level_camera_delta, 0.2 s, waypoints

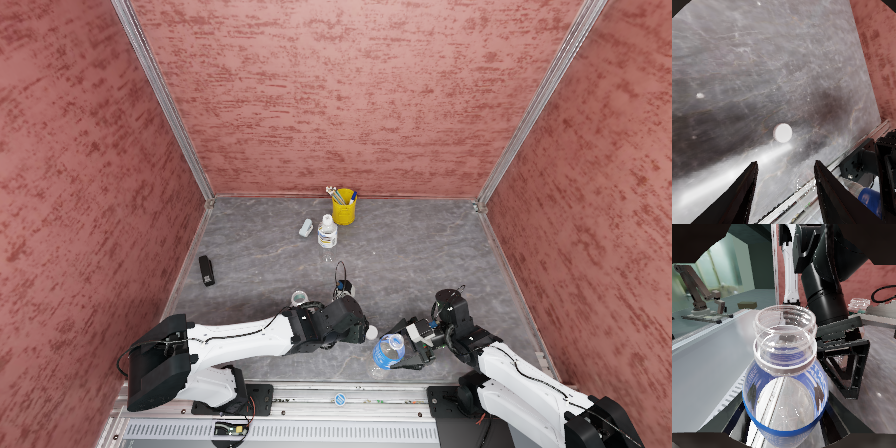R 141 721 200, -95 11 -28, -28 1 96, 58. L 67 769 282, 53 77 37, 85 -45 -27, 55. Camera 875, 1 77 64, 100 -2 0

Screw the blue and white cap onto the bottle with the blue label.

R498493518505507498461 L479521475491494508499
